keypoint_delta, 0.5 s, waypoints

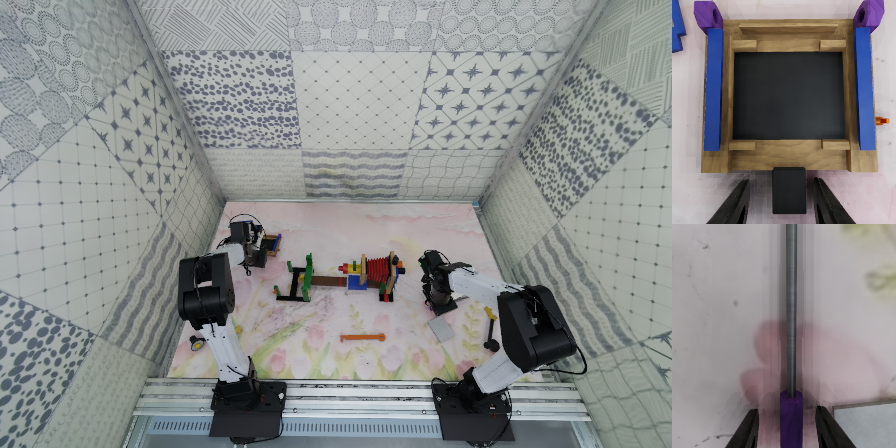R 339 885 357, 21 97 8, 31 1 -95, 39. L -292 891 540, 5 89 44, 99 1 -12, 45. Camera 906, 0 78 62, 100 0 0

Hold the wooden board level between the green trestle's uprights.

R503506499500501494496500502 L503500502506497503497498504
